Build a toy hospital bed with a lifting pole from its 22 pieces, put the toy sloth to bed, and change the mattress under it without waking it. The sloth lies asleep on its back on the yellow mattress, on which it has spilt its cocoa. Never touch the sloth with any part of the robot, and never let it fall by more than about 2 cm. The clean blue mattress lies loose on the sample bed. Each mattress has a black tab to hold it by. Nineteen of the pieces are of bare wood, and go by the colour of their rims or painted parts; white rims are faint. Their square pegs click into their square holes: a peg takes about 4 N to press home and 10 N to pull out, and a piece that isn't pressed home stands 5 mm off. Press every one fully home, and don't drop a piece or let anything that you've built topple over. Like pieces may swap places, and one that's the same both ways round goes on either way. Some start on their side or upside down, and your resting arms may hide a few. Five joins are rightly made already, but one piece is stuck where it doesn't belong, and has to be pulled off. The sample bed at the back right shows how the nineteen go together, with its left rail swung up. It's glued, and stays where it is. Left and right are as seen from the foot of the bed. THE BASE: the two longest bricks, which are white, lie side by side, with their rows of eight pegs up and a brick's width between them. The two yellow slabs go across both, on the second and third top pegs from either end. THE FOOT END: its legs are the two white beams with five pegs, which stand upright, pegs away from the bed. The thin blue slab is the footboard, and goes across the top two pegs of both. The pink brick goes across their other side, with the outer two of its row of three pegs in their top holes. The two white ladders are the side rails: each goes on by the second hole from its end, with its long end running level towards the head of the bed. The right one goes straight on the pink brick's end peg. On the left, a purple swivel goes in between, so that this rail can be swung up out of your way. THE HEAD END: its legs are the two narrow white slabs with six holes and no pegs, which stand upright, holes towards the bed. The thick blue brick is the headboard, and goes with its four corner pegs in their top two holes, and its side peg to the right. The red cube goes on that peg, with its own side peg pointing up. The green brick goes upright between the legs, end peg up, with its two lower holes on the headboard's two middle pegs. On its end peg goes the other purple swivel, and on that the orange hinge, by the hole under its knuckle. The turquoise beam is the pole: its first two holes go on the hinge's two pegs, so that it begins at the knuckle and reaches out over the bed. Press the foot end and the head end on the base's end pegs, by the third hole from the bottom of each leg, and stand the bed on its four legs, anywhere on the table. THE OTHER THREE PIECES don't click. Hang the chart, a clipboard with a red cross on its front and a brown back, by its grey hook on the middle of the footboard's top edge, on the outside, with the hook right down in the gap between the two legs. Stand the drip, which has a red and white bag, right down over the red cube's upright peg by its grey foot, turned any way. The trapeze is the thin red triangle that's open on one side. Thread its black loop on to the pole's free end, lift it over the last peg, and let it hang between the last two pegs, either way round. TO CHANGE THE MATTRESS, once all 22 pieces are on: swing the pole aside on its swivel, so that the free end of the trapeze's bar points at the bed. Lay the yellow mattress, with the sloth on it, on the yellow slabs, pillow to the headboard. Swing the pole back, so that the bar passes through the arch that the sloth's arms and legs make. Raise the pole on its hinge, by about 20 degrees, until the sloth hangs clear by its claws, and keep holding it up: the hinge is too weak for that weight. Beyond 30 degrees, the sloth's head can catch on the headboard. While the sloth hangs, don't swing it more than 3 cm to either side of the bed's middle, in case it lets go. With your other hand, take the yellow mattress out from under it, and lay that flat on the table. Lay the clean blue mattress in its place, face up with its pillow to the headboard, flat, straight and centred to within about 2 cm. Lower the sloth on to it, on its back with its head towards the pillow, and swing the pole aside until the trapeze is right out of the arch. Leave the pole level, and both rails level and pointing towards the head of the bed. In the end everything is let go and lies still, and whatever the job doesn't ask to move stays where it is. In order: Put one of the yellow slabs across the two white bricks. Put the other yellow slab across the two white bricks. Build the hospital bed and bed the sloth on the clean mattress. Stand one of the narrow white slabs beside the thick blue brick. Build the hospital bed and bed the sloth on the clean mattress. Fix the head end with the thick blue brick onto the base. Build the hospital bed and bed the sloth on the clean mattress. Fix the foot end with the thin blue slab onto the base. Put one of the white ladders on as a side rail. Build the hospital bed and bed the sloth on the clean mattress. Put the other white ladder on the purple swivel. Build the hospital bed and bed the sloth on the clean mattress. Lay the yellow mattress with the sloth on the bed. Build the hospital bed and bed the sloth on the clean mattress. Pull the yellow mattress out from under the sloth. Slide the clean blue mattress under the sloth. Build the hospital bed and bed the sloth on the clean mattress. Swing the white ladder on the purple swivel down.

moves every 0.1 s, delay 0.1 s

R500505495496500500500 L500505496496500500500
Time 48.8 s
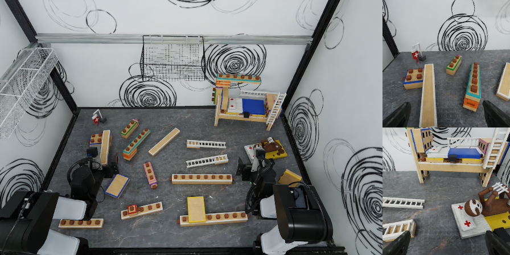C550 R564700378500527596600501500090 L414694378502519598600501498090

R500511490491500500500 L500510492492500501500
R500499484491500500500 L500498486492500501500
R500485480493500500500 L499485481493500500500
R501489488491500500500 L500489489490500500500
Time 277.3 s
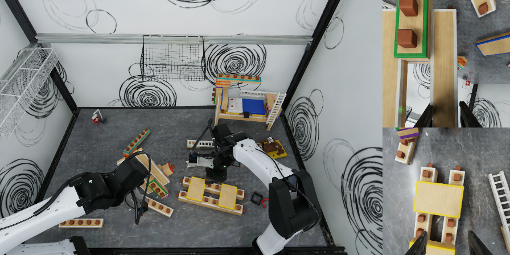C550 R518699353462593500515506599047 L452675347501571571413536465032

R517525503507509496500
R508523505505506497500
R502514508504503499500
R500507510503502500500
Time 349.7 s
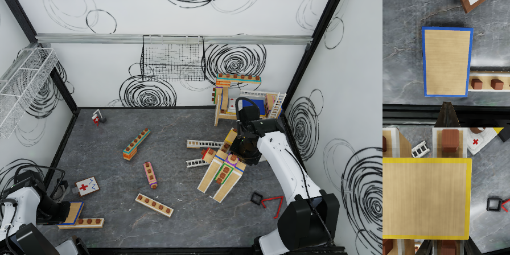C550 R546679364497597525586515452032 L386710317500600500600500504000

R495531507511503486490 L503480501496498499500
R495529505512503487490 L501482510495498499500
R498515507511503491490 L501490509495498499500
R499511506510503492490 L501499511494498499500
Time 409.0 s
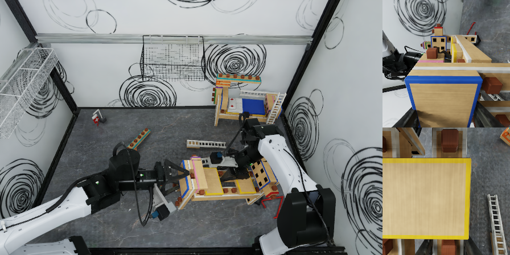C550 R526679346438578490483499598032 L498656332594530518471596496064

L502500500
L502500500
L502500501
L502500501
L502499500
L502499500
L503499499
L503499499
L503499499
L503500498
L503500498
L502500498
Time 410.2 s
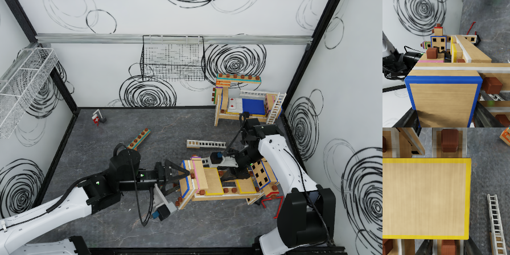C550 R526679346438578490482498598032 L498656332594530519470595496064

L501500498
R498499499 L501500497
R498499499 L501500497
R498499499 L500501497
R498499499 L500501497
R498499499 L500501497
R498499499 L499502497
R498499499 L499502497
R498499499 L499502497
L498503497
R498499499 L498503497
L498504497
L497504498
R498499499 L497504498
R498499499 L496504498
L496505499
R498499499 L496505499
R498499499 L496505499
L496505498
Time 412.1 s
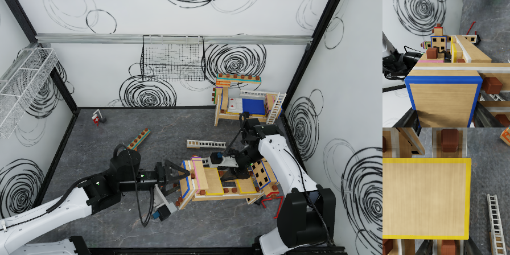C550 R526679346439578490482498598032 L498656332594530519471595496064

L496505499
L496505499
L496505499
L496504499
L500500500
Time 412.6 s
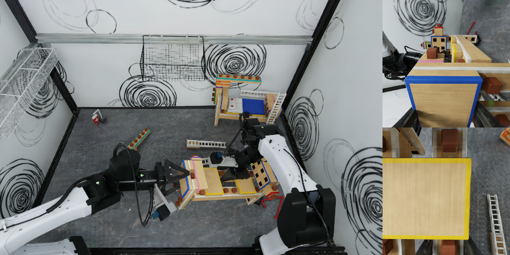C550 R526679346439578490482498598032 L498656332594529519471596496064

L500500500500500500490
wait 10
L500498502
L500495503
L500495502500500502490
L500496501499501504490
L499496501499500504490
L497497502499499504490
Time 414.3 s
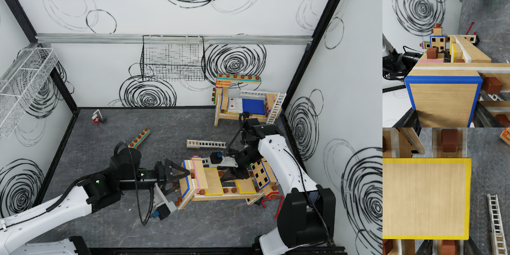C550 R526679346439578490483499598032 L498656332593532518469595495064

L497495503
L497493504501498501490
L498492504502499500490
L499490503503500498490
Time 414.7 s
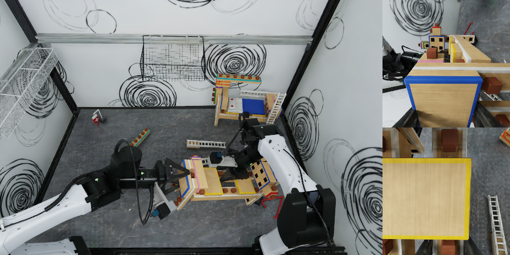C550 R525678345438578490483499598032 L498656332592534518467594494064

L499490502502501499490
L499491500
L498492501501501500490
L497493501501500501490
L496496500
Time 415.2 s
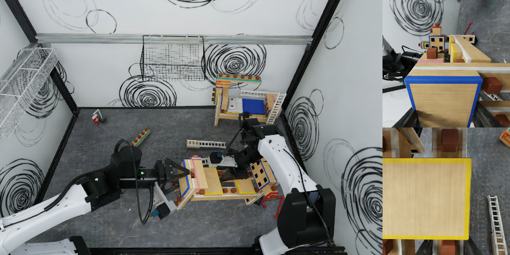C550 R525678345438578490483499598032 L498655332592534518467594494064

R502501501 L496499499502500499490
R502501501 L496500499
R502501501 L496500499
R502501500 L495500499
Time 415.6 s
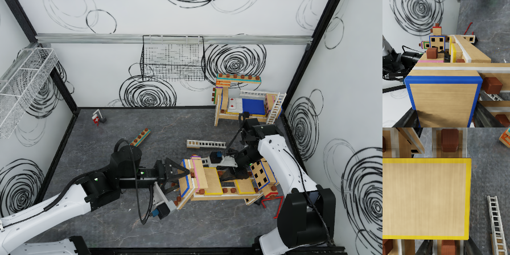C550 R525678345437577490483499598032 L498655332592534518467594494064

R502501501 L495499499
R502501500 L495500499
R502501500 L500500500500500500490
R502501500
R502501500
R502501500
R502501500
R502501500
R502501500
R502501500
R501502500
R501502500
R501502500
R501502500
R501502500 L501498501
R501502500 L502495501501500500490
R501502500 L502496500501501501490
R501502500 L502496499500501502490
L501496501
L500497501500500503490
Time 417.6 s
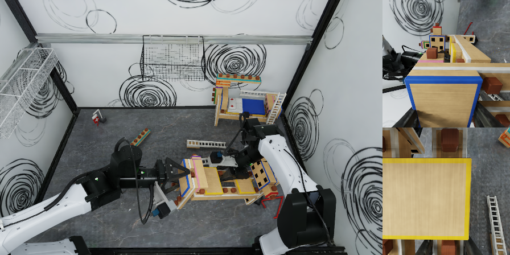C550 R525678345437577490483498599032 L498655332592534518466594494064

L500495502
L502493504502499501490
L504491503502500500490
L505489502503500498490
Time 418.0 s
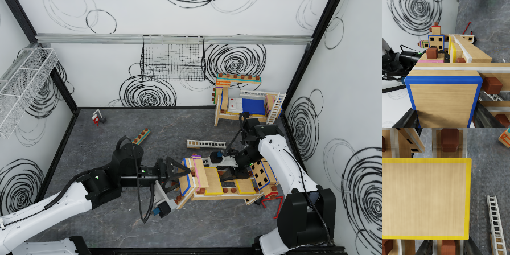C550 R525678346437577490483498598032 L498655333592536518465593493064

L504489501502501499490
L503489500
L502490500501501500490
L501491501
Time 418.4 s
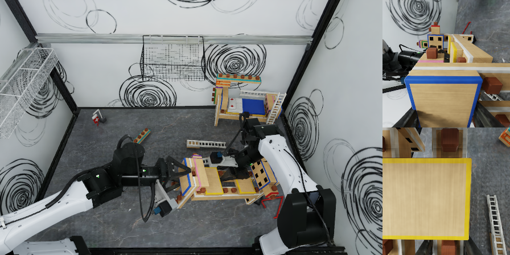C550 R526678346438578491483498598032 L498655333591537518464593492064

L501493500
L499496499503500498490
L499499497503501498490
L499499498503501498490
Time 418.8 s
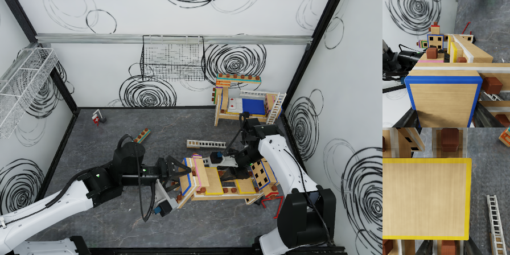C550 R526678346438578491483498598032 L498655333591537518464593492064

L498498498503500498490
L498497498
L498497498
L500500500500500500490
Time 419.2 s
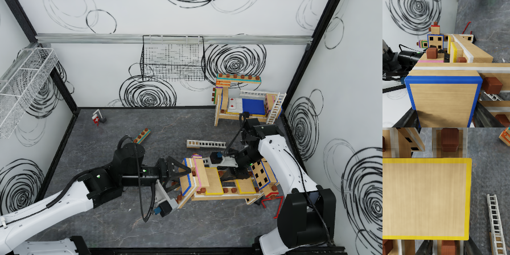C550 R526679346438578491483498598032 L498655333591537518464593493064

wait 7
L499499499
L498499499
L496497498501500499490
L494496497503501498490
L494496496503501498490
L495496495503501497490
L498497496503501498490
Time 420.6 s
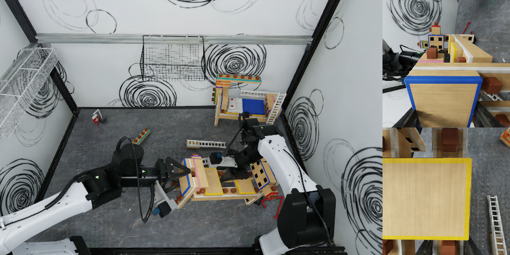C550 R525678345438578490482498598032 L498655333592536518465593493064

R502500501 L500499497
R502500501 L501500498
R502500501 L501500499
R502500501 L502500499
R502500501 L502500499
R501500501 L502500499
hold
R501500502
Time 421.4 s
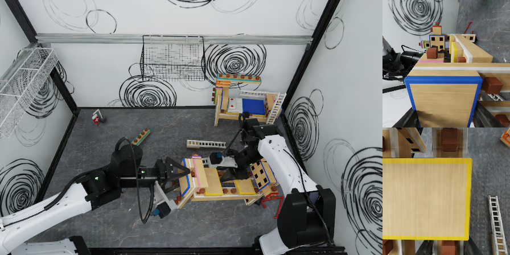C550 R525678345438578490482499598032 L498655332592535518466594494064

hold
hold
hold
hold
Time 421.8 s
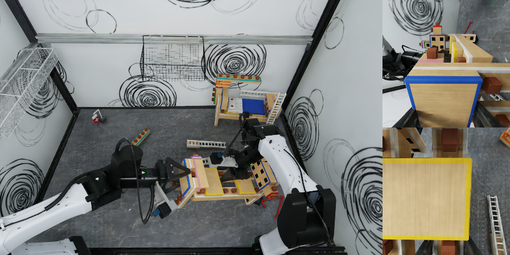C550 R526678345438578490482498598032 L498655332592534519466594495064

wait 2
L500499500
L500499499499501501490
hold
L499501498498501502490
L498502498498500503490
L498500498
L499498499499499502490
L499496498499500501490
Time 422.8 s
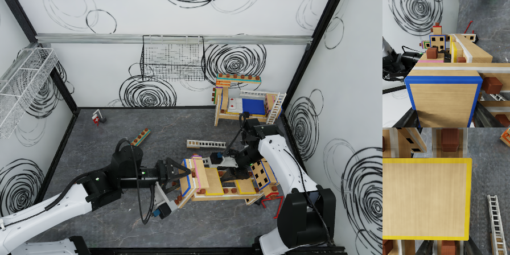C550 R526679345438578490482498598032 L498655332592534519466594496064

L499494496
L499495494
L498496492498502501490
L497497492497501501490
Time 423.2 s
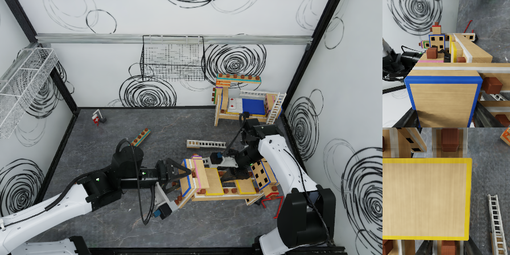C550 R526679345438578490482498598032 L498655332592534520466594496064

L496498492497501502490
L496497493497501501490
L497495494498500501490
L498494493498501500490
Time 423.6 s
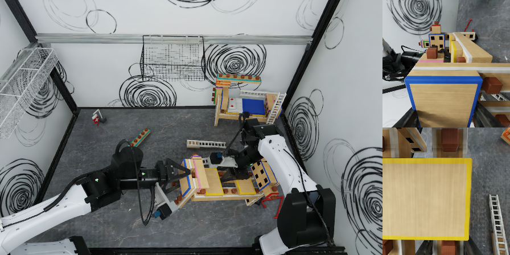C550 R526679345438578490483499598032 L498655332592535520465594497064

L499492492498502499490
L498494494498502499490
L497496496497502500490
L496497498497502500490
L496497497497502500490
L496497497497503500490
L496497496497503500490
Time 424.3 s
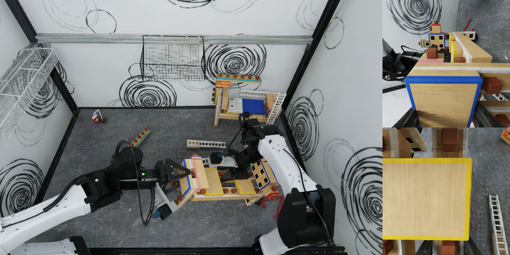C550 R526679345438578490483499598032 L498655332591535521465594497064

L497497496497502500490
L500500500500500500490
hold
hold
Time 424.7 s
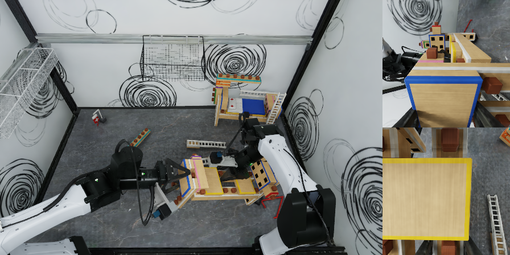C550 R526678346438578490483499598032 L498655332592534520465594497064

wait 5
L500498501
L501496501498501499490
L501496500497502500490
L501497499495503500490
L500498499495502501490
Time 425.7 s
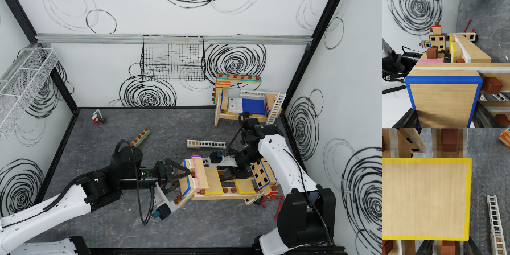C550 R525678346438578490483498598032 L498655332592534520466594498064

L499499499495501502490
L500496500496500502490
L500495501497499501490
L501493501498500500490
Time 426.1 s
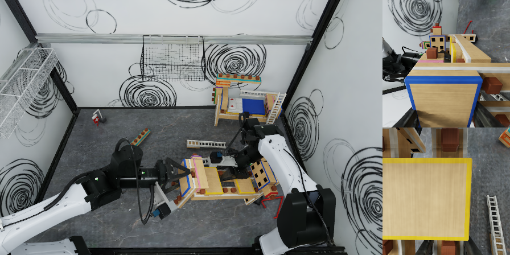C550 R525678346438577490482498598032 L498655332592535519465594496064

L502491500
R501501499 L502492499498501499490
L501493497497502500490
R501501499 L500494498497501501490
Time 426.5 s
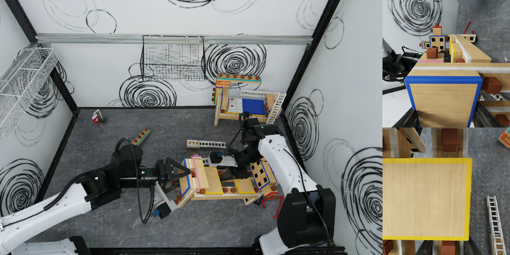C550 R525678346437577490482498598032 L498654332592535519465594496064

R501501499 L500495498497501501490
R501502499 L499497499
R502502499 L498500500498501500490
R502502499
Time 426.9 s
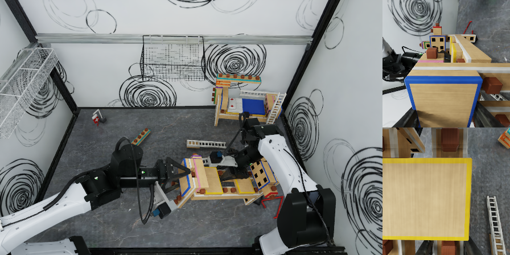C550 R525678346437577490482498598032 L498654332592535519465594496064

R502502499
R502502499 L500501500
R502502499 L502502500
R502502499 L500500500500500500490
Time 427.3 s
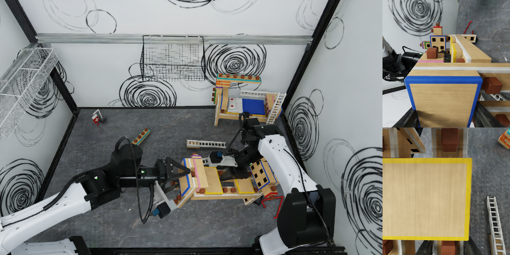C550 R525678346437577490483498598032 L498654332592535518465594496064

R502502499
R502502499
R502502499
R502502499
R502502499
R502502499
R502502499
R502502499
R502502499
R502502499
R502502500
R502501500
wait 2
L501498500
L504496501
L506497500499501502490
L507498499498501503490
L505496499498500503490
R498499500 L503495498
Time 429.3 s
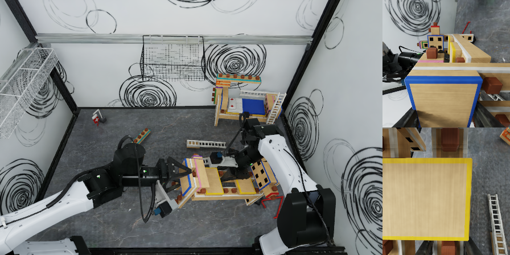C550 R526679345439578490483499598032 L499655333591537518463593494064

R497498500 L502492499500499501490
R497498501 L503490500501498500490
R497498501 L504488500501499499490
R497498501 L505485499501500498490
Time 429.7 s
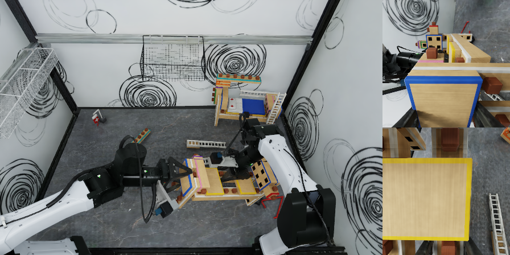C550 R526679345439579490483499598032 L499656333590539518462592494064

R497498501 L505486497
R497498501 L506488496499502499490
R497498501 L506491497499501500490
R497498501 L506493498499500500490
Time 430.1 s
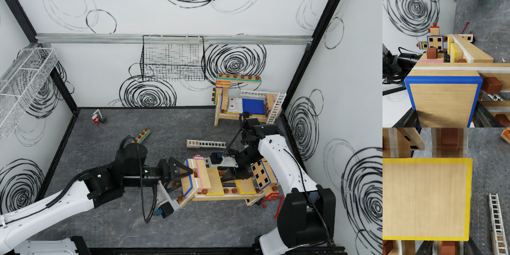C550 R526679345439579490483499598032 L500655332590539518462592494064

R497498501 L504494500
R498499501 L503496502
L503499504500500498490
L504501503
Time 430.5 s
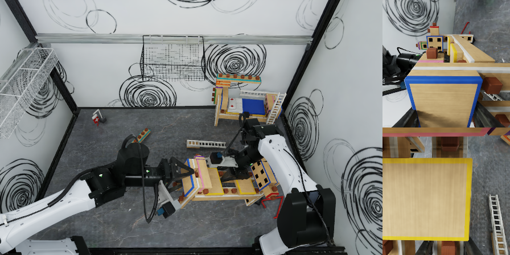C550 R526679345438578490482499598032 L500655332590539518461592494064

L504500502
L503500502
R498499500 L503499501
R498499500 L502499501
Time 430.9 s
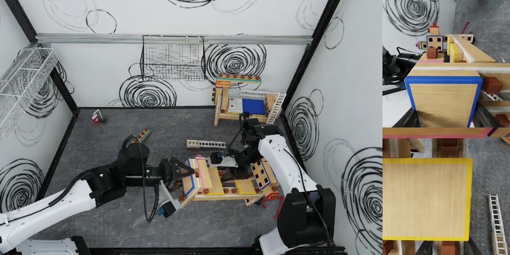C550 R526679345439578490483499598032 L501655333590539518462592494064

L500500500500500500490
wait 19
R497496499499499503490 L501500500
R494494498499499504490 L502501499500501499490
R491491497498499506490 L504501499
R489489496498499508490 L505501499
R487486494497499510490 L506502499501502498490
R484484493497499511490 L506502500
R482481492496499513490 L507502499501502497490
R479479491495499515490 L508502499500502497490
R477477490494499516490 L509503499500502497490
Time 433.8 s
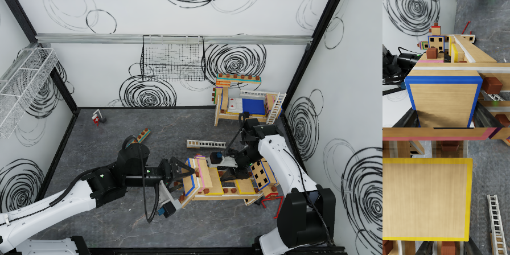C550 R525679346438578490482498598032 L501655333591537518463593494064

R476475489494499517490 L509504498500503498490
R474473488493499519490 L510504498500503498490
R471470487493499521490 L511504498500503497490
R471470487493499521490 L511504498500503497490
R471470487493499521490 L511504498500503497490
R480478490495499515490 L508503499500502498490
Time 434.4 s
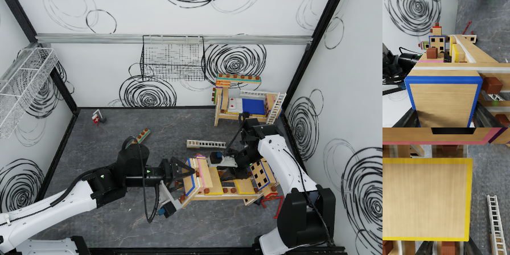C550 R525679346438578490482498598032 L501655333591537518464593495064

R486484493496500511490 L506502499
R491489495497500507490 L504502500500501499490
R491489495497499507490 L504502500
R495492496498500504490 L503502500
R498495498499500502490 L502501501
R501498499499500500490 L501501501500500499490
R503500500500500499490 L500501500
R505502500500500498490 L500501500499500500490
R507503501500500496490 L499500500
R509505502501500495490
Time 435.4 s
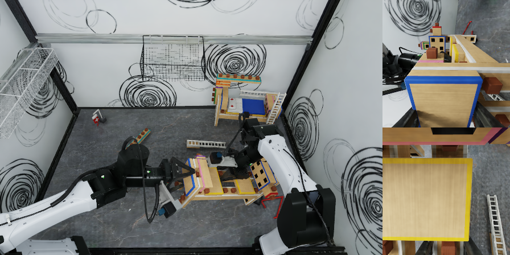C550 R525679346438578491482498598032 L501656333591536518464593495064

R511507503501500494490 L498500500
R511507503501500494490 L498500500
R511507503501500494490 L498500500
R511507503501500494490 L498500500
R511507502501500494490
R510506502501500494490
R509506502501499494490
R509507502501499494490
R510506502501499494490
R510506502501499494490
R510506502502499494490 L499500500500499501527
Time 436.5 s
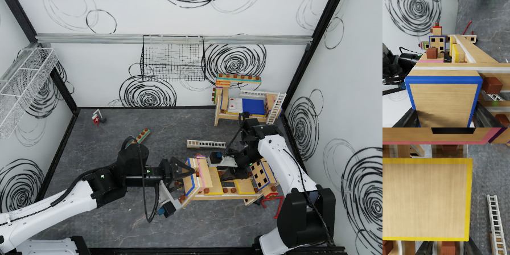C550 R525679346438578490483498598032 L501655333591536518464593495064

R510507502502499494490 L499500500500499501527
R510506502502499494490 L499500500500499501525
R508506502501499495490
R508505501501499495490
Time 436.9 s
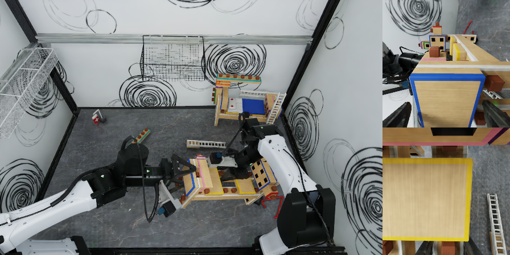C550 R526679346439579491483498598032 L501655333591536518464593494089

R508505501501499496490
R508505501501499496490
R507505501501499496490
R507505501501499496490
R507505501501499496490
R508505501501499496490
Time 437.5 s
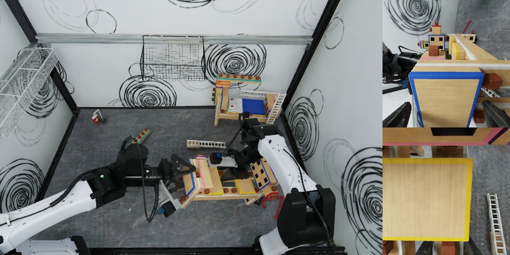C550 R526679346439579491482498598032 L501656333591537519464593494090

R507505501501499496490
R507505501501499496490
R507505501501499496490
R508505501501499496490
R507505501501499496490
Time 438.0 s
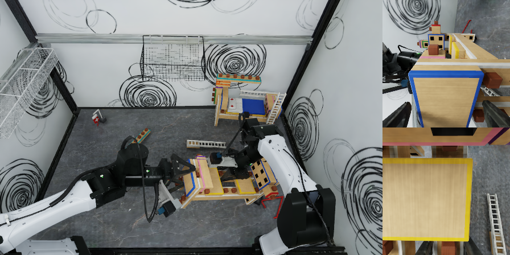C550 R526679346439579491482498598032 L500656334591537519463593494090

R506504501500499496490
R506504501500500497490
R506504501500500497490
R505504501500500497490
R505504500500500497490 L495500498499501500500
R505504500500500497490 L490500496499502501500
R505504501500500497490 L483498493498502502500
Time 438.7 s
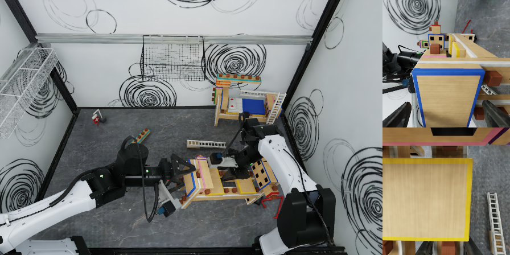C550 R526679346440580491482498598032 L500655333591537519463593494090

R505503501500500497490 L478498492498502502500
R505503501500500497490 L473496491497502503500
R505503501500500497490 L471495491497502503500
R505503501500500497490 L478485493495501503500
